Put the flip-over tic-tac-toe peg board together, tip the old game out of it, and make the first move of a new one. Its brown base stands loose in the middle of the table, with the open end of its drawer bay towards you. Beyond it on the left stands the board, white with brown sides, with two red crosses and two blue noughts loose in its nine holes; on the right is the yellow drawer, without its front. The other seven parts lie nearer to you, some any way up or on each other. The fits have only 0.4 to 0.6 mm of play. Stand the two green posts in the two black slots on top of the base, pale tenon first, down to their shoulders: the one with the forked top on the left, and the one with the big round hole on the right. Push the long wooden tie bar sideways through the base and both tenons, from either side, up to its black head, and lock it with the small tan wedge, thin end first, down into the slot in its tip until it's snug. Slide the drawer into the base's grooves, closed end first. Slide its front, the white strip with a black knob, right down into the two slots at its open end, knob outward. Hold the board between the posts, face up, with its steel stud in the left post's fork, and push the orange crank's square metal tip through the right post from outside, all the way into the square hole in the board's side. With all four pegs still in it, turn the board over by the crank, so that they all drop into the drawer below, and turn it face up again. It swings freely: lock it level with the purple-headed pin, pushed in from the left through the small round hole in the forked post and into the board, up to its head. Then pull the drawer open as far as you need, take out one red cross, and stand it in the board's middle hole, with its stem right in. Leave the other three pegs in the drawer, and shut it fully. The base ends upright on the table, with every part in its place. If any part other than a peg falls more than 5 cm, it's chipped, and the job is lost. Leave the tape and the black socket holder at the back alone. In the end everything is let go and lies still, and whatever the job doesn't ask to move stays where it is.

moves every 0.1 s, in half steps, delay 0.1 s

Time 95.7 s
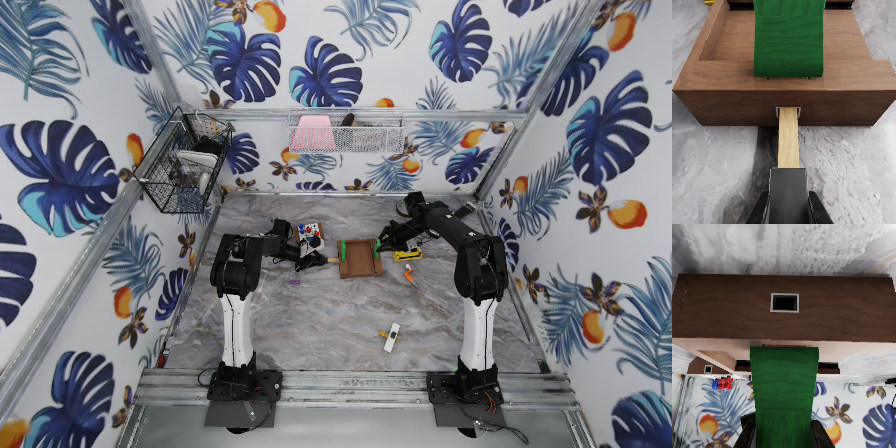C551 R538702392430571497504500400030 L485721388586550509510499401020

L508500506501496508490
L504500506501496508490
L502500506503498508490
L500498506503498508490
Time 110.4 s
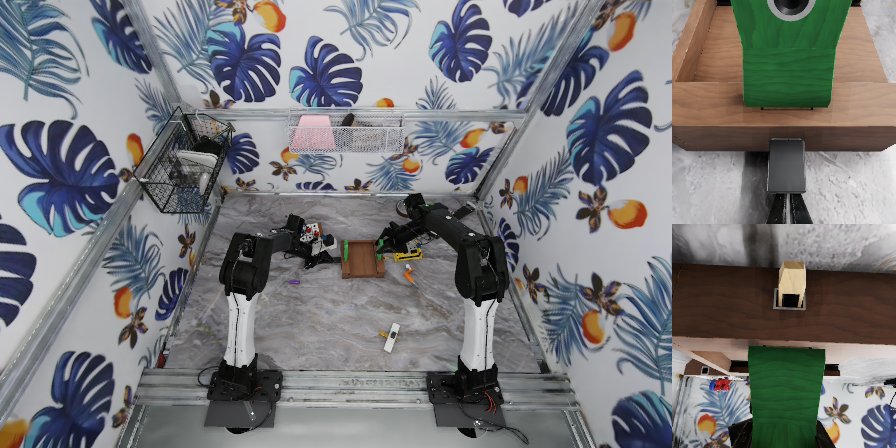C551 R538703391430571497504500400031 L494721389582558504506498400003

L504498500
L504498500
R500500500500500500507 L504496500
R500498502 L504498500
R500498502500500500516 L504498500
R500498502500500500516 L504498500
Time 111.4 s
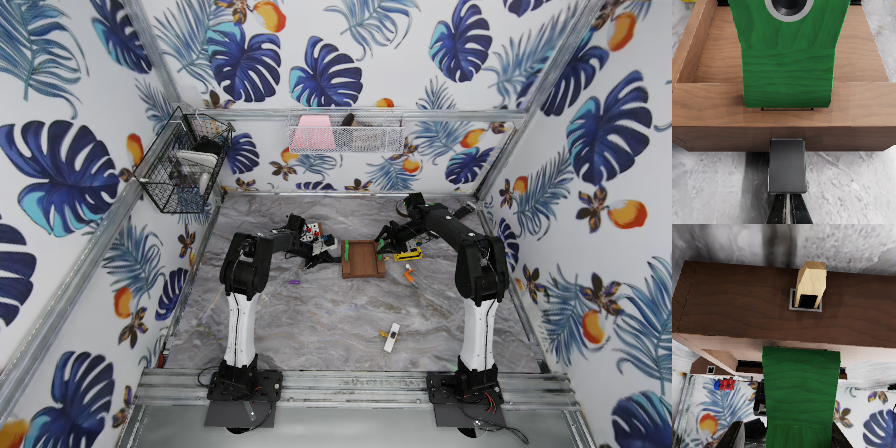C551 R538703393430572499504503400046 L494721389582558504506499400003

R499498490
R499498490
R501492492
R504488494
R510476497
R516462499
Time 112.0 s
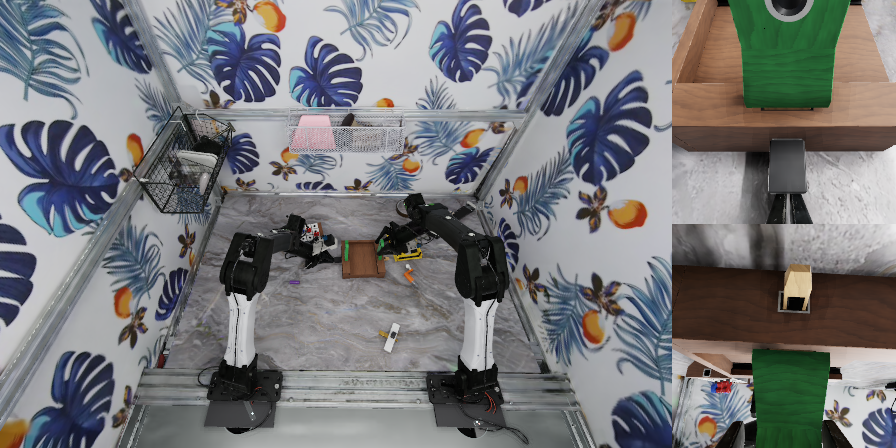C551 R538704392431572498504500400046 L494721389582558504506499400003

R522448503
R526438508506498504500
R530434508508494503500
R536432506510492503500
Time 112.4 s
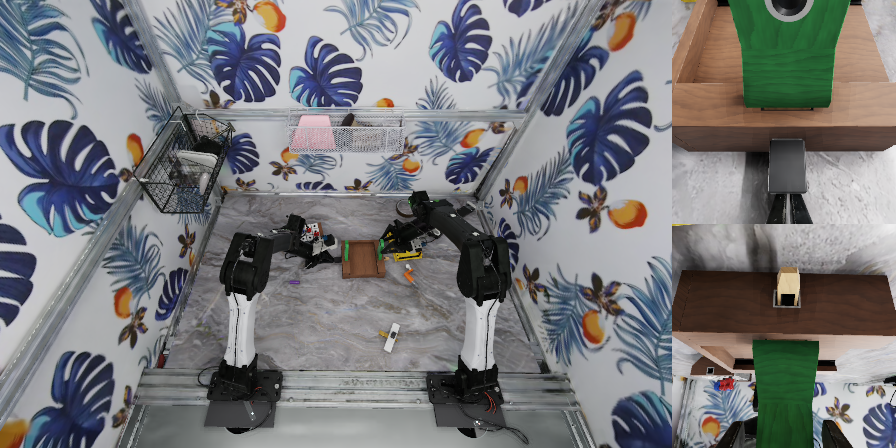C551 R542700392431572497503498400046 L494721389582558504506499400003

R544434499514484499500
R551440489514478497500
R550446477520466493500
R548454467525460488500
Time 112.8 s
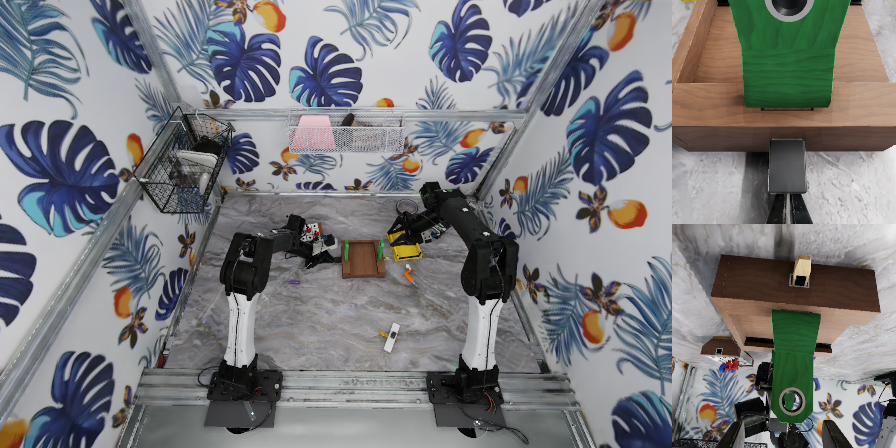C551 R549690393431573498508505400046 L494721389582558504506499400003

R543470457525454486487
R539474452527450484487
R533470454533448484493
R531464454537448484500
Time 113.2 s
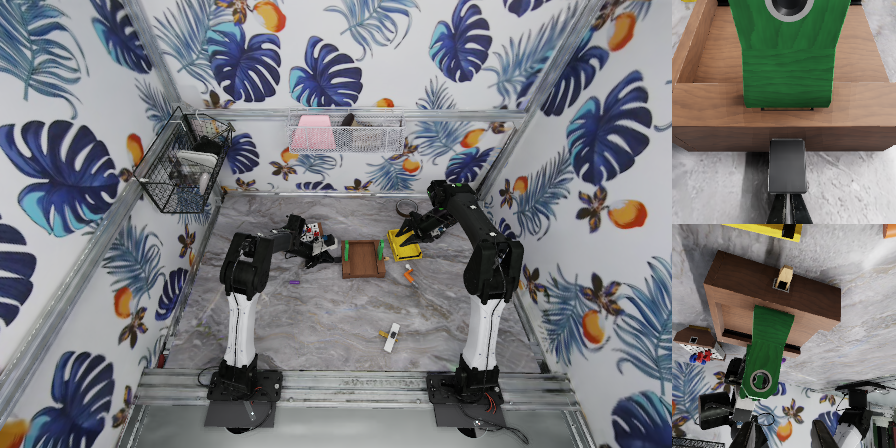C551 R554687389436576491529513405034 L494721389582558504506499400003

R527464454539448484500
R525470449537448484500
R521480447533446484500
R519488449531446484500
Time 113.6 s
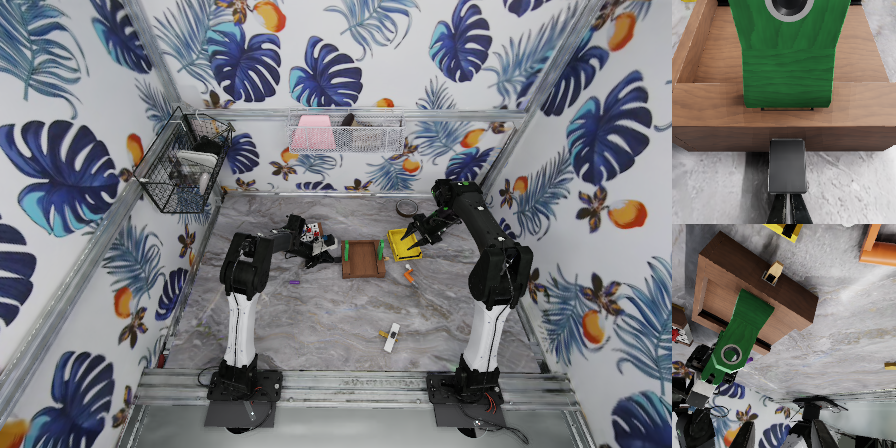C551 R556682383443582491550526418034 L494721389582558504506499400003

R515492451531446486500
R509492448531444486500
R507490448531444486500
R507490450533444488500
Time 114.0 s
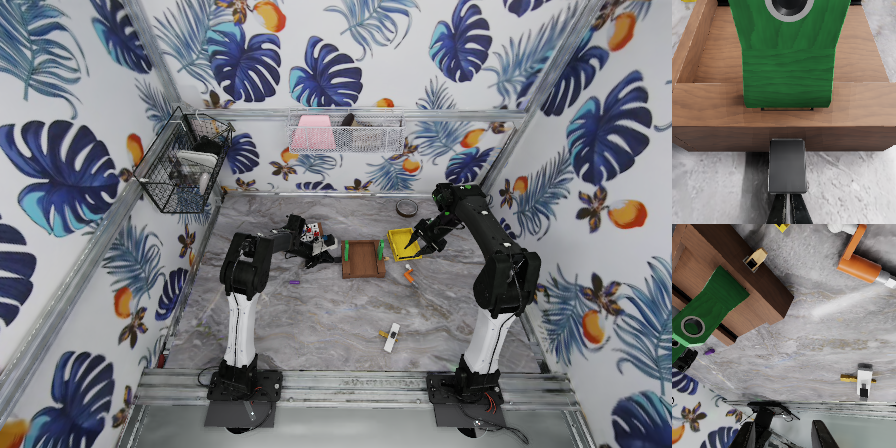C551 R557682376450586488570531436034 L494721389582558504506499400003

R507492452531444488500
R507494454533444488500
R503496458533442488500
R503498458533442488500
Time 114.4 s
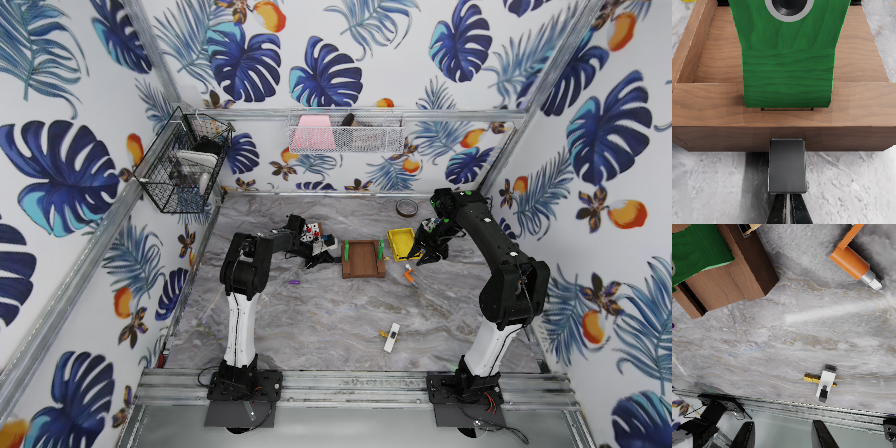C551 R557681368458590486585534459034 L494721389582558504506499400003

R500500462533442488500
R502502462533444490500
R500502464531444490500
R500502464531444490500
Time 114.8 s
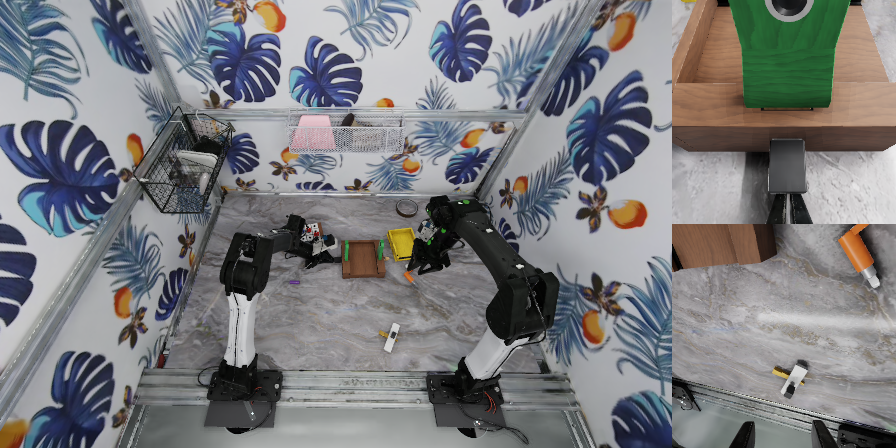C551 R555681359465593486593533487034 L494721389582558504506499400003

R496504466531444490500
R496506464531442490500
R494508464529444490500
R494508466529444490500
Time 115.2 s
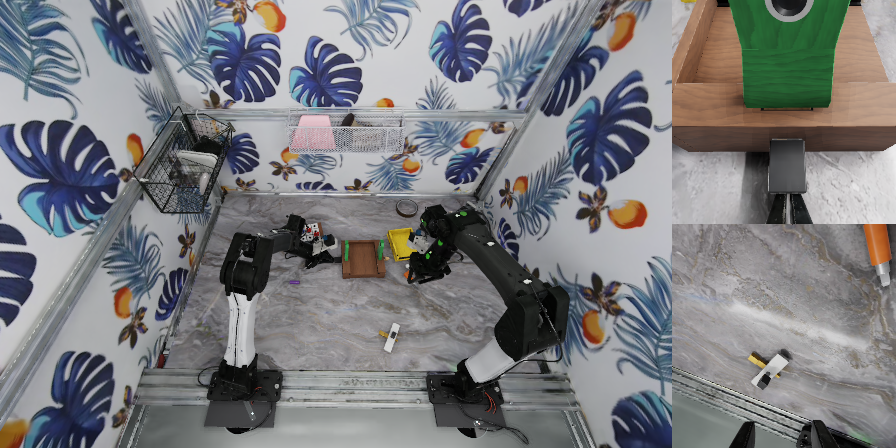C551 R554682350473595488594529516034 L494721389582558504506499400003

R492510465529444490500
R492512465529444490500
R490516463527444490500
R488516465527444492500
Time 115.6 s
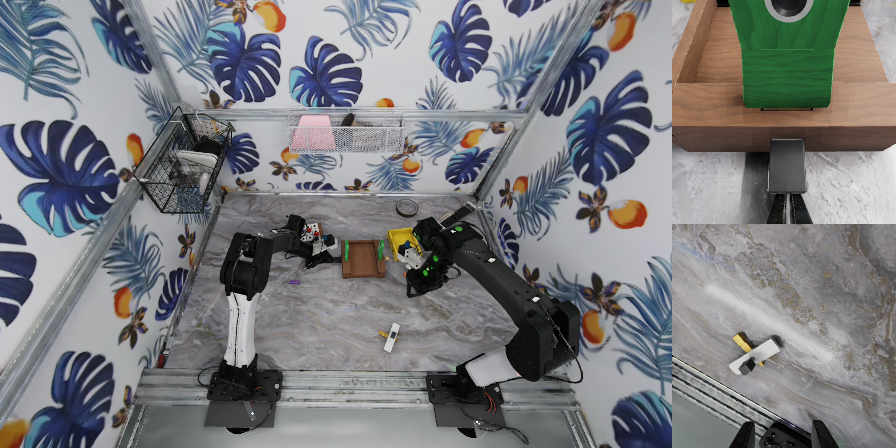C551 R551685341480598491587522544034 L494721389582557504506499400003

R486520465527446492500
R482522465527446492500
R476528462525446492500
R472532464525448492500
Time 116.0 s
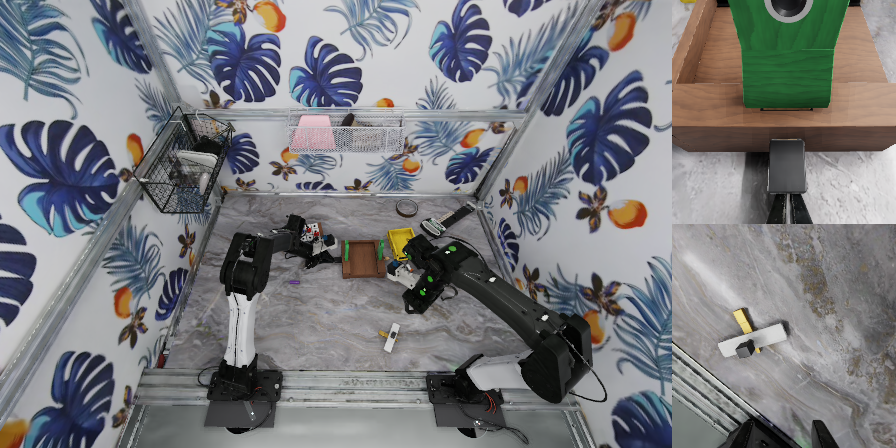C551 R548689331486599495572514568034 L494721389582557504506499400003

R479524483520464493500
R479524491518474497500
R476522496516480499500
R475526490514480499500
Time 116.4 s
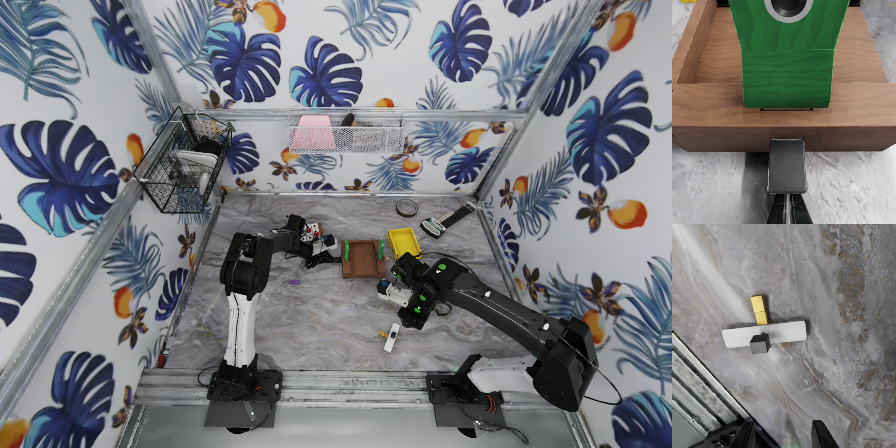C551 R545694324491600498558507581034 L494721389582557504506499400003

R476520492514484501500
R478516499514488501500
R484508505512494503500
R484506505510496503500
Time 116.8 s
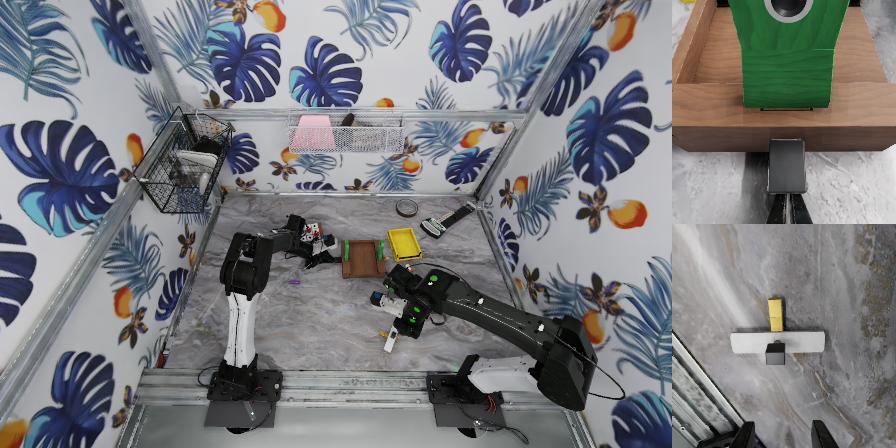C551 R543698320493600500550504587034 L494721389582557504506499400003

R486506505508498503500
R484508501508498503500
R484510501508498503500
R484512501508498501500
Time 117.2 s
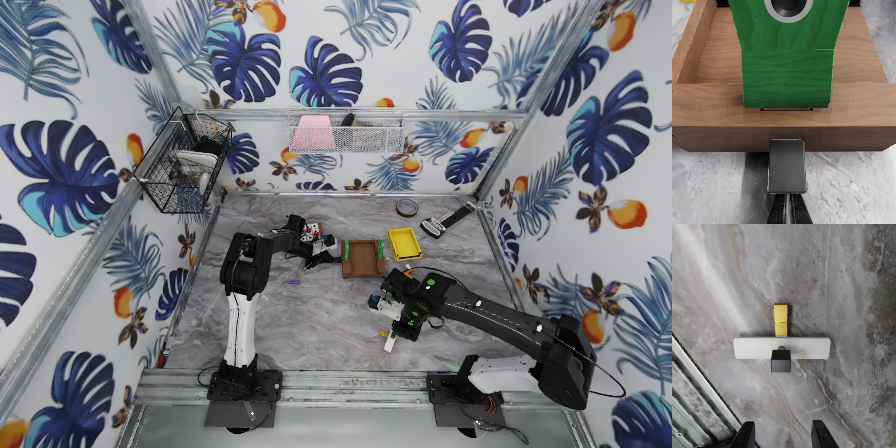C551 R541700319493600501547502588034 L494721389582557504506499400003

R486508503506498502500
R490504507
R492502507
R494502508
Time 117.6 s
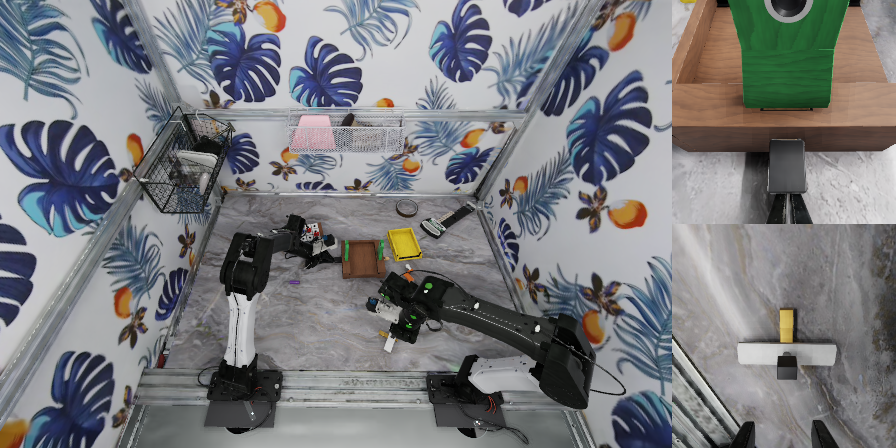C551 R540701318493600502546502589034 L494721389582557504506499400003

R494502508
R496502506
R496502506
R498502504
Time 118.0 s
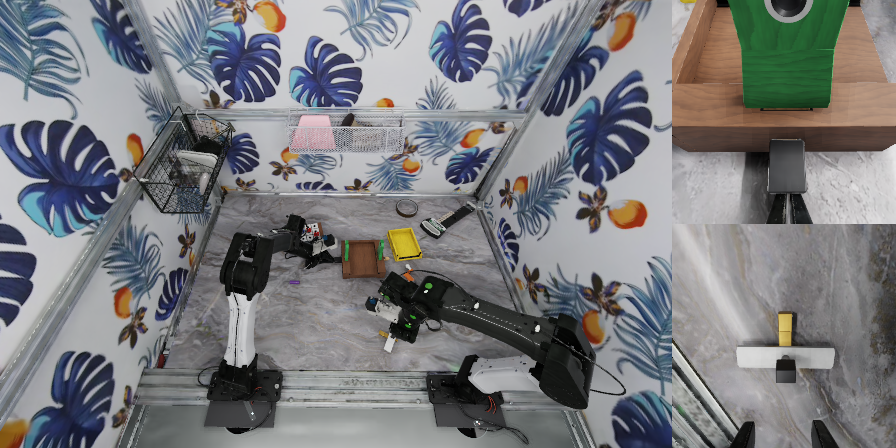C551 R540701319492600503546501589034 L494721389582557504506499400003

hold
hold
hold
hold
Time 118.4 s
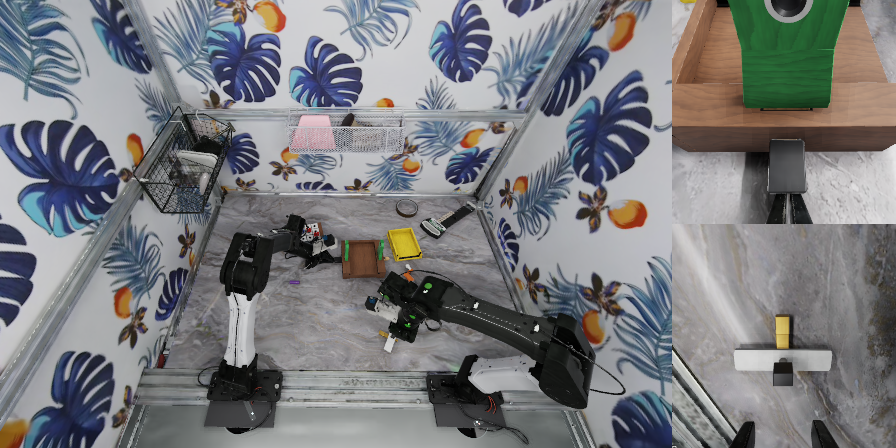C551 R540701319492600504546500589034 L494721389582557504506499400003

R498510500
R498520502
R496536502
R494542504
R492540505
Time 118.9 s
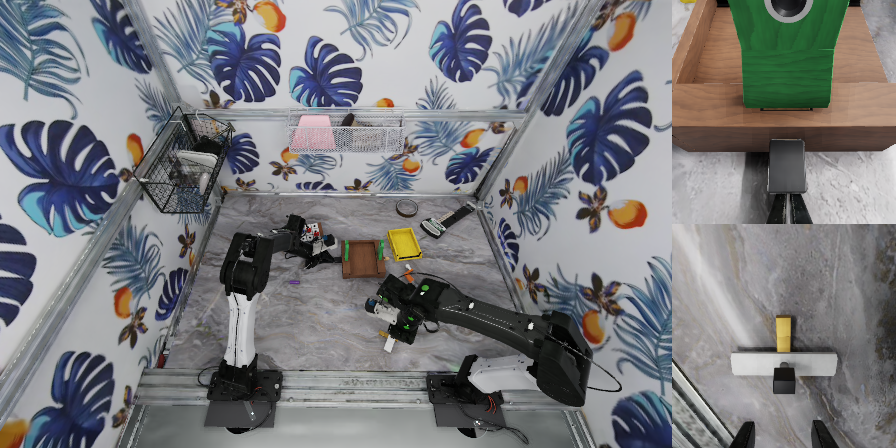C551 R540705319493600503546501589034 L494721389582557504506499400003

R490526507
R490520507
R490518507
R492518505
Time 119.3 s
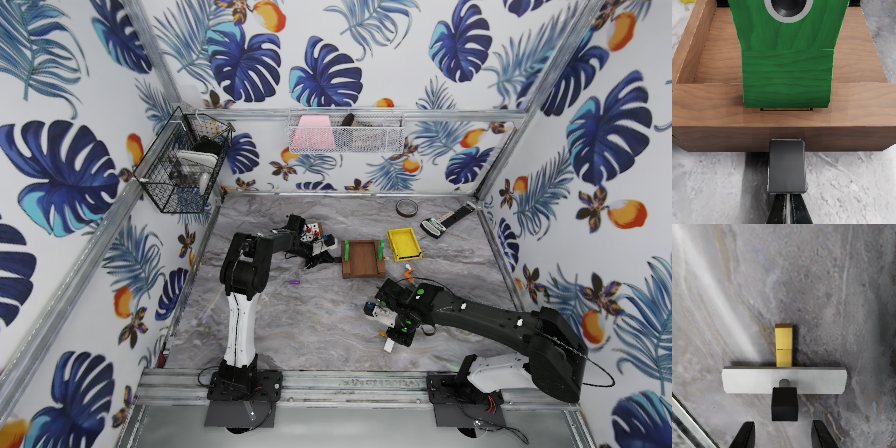C551 R540710319493600503546501589034 L494721389582557504506499400003

R494518506
R494516506
R494516504
R496514504
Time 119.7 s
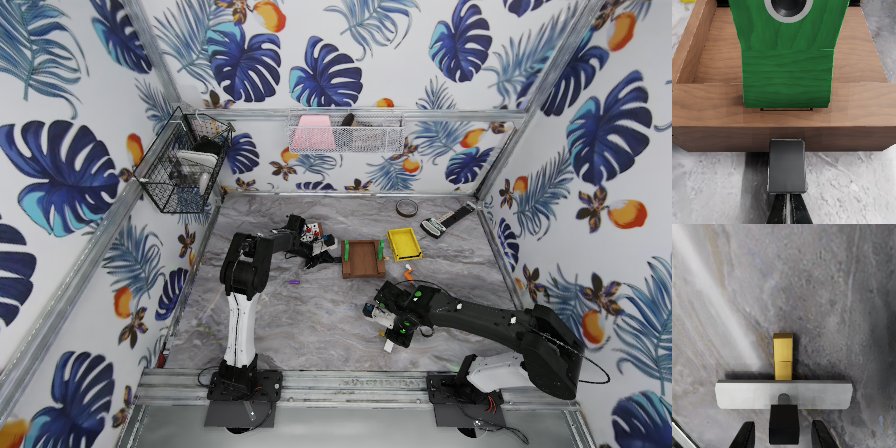C551 R539714319493600503546501589034 L494721389582557504506499400003

R496510504
R496504504
R496500502
hold
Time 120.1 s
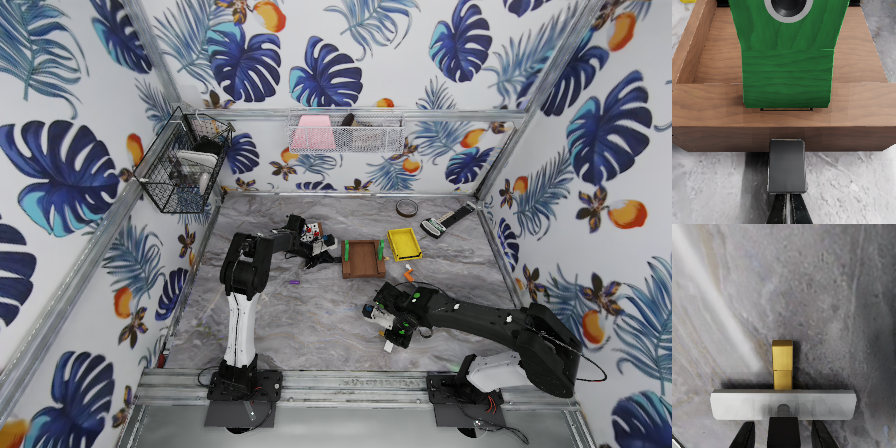C551 R539715319492600504546500589034 L494721389582557504506499400003

hold
hold
R500500500500502500473
R500500500500502500473
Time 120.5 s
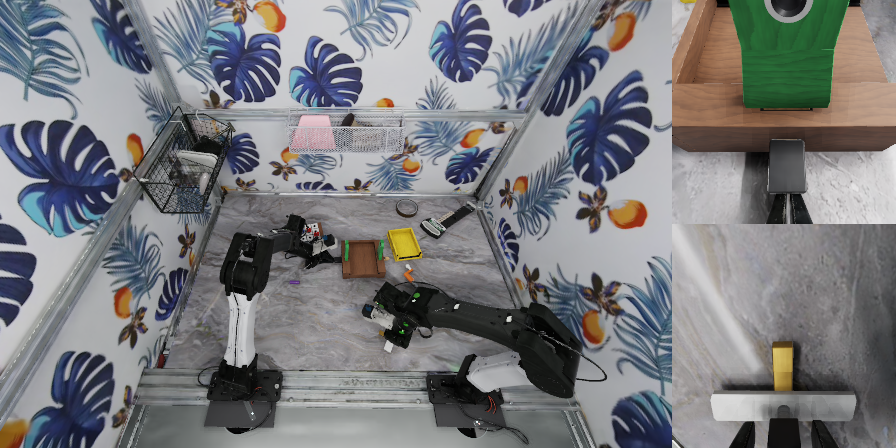C551 R539715319492600504546500589027 L494721389582557504506499400003

R500500500500502500486
R500500500500500500491
R500500500500500500491
R500500500500500500491
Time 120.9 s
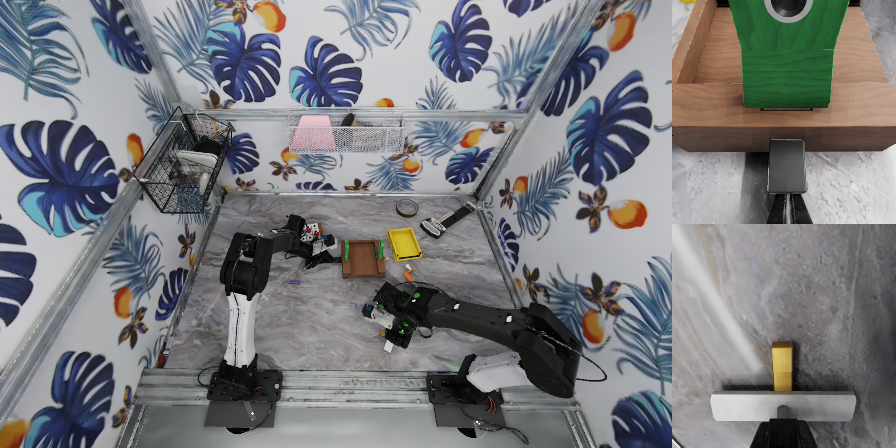C551 R539715319492600504547500588016 L494721389582557504506499400003

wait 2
R500496500
R502492500500498500490
R512482501
R522470503500494500490
R548462509500492500490
R565460512502488500490
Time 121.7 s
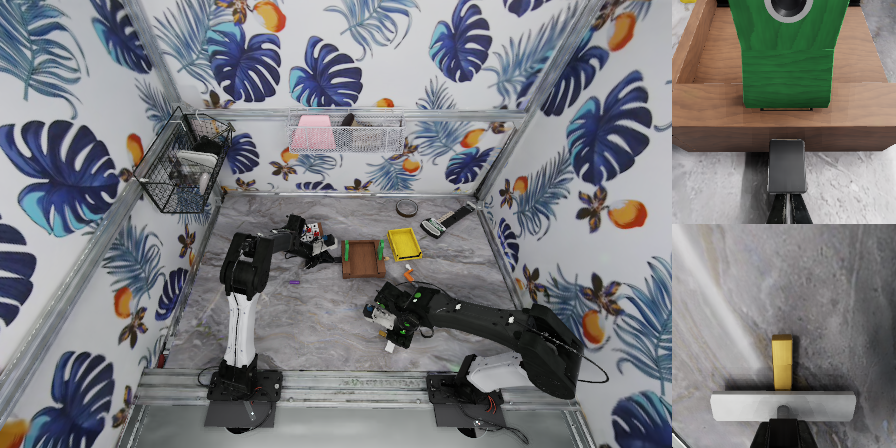C551 R540714319493600503547500588016 L494721389582557504506499400003

R554470509502488500490
R554490499498484498490
R554508495496484496490
R556512496496486496490
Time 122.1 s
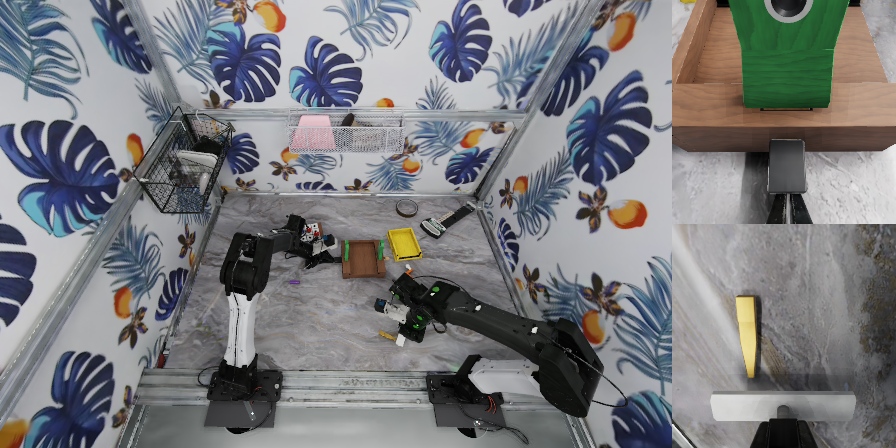C551 R548710322492600505545499589016 L494721389582557504506499400003

R540506497498486500490
R524506498498486502490
R518510499498488502490
R514512499498490504490
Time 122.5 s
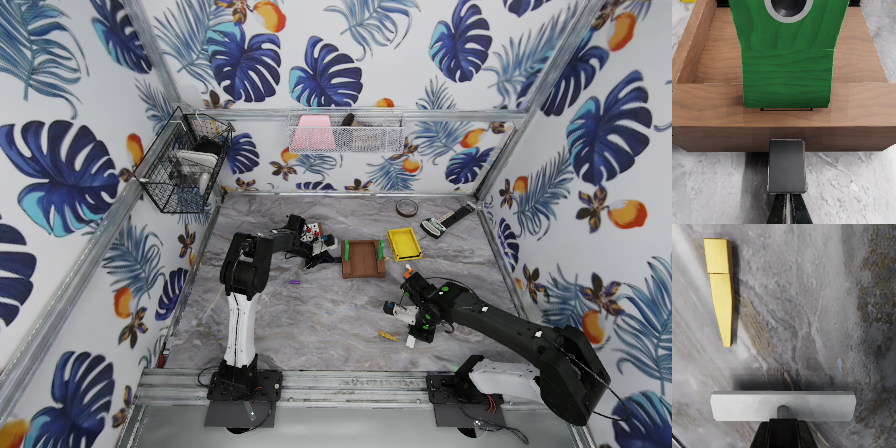C551 R555713322495600504542499591016 L494721389582557504506499400003

R510512499500492504490
R502506500500494506490
R498506500500494506490
R496508502502496506490
